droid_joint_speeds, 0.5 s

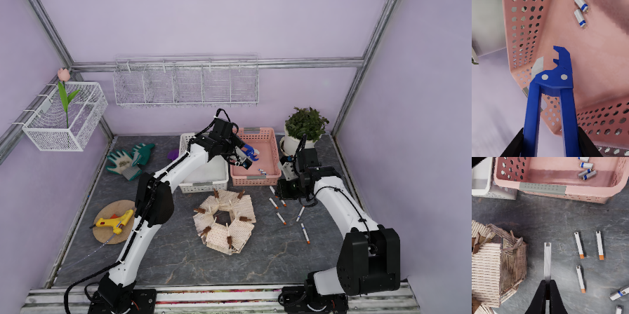R joints 5 81 62 -49 -24 0, 310 -208 134, 31 44 -84, 23 -90 -38, 6. L joints -34 144 136 -34 6 110, 542 -81 129, 56 -51 -66, -31 61 -73, 47. Camera -136 -53 874, 64 -1 -77, -2 -100 0

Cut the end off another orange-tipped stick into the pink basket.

[-0.01, -0.39, -0.57, 0.24, 0.09, -0.29, 1.00, 0.00, 0.01, 0.02, -0.02, 0.00, -0.01, 0.51]
